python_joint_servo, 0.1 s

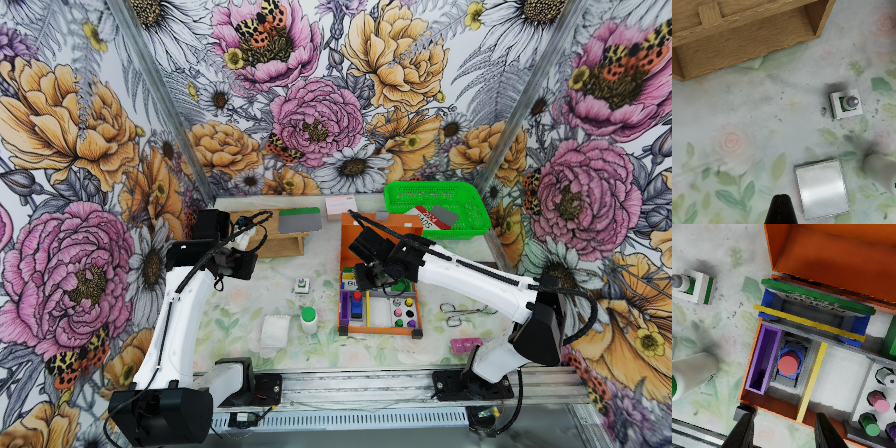R joints 54 90 80 -59 8 41, 228 -25 188, 32 22 -92, 22 -96 -15, 37. L joints 1 64 69 -68 7 15, 253 291 235, 46 -12 -88, -25 -97 0, 0. Camera -155 65 881, 65 -2 -76, -2 -100 0
right.servo_j([0.934, 1.571, 1.404, -1.036, 0.134, 0.715])
right.gripper.move(0.037)
left.servo_j([0.025, 1.110, 1.206, -1.193, 0.130, 0.258])
left.gripper.move(0.000)

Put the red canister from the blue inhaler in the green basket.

right.servo_j([0.977, 1.644, 1.359, -0.976, 0.184, 0.754])
right.gripper.move(0.038)
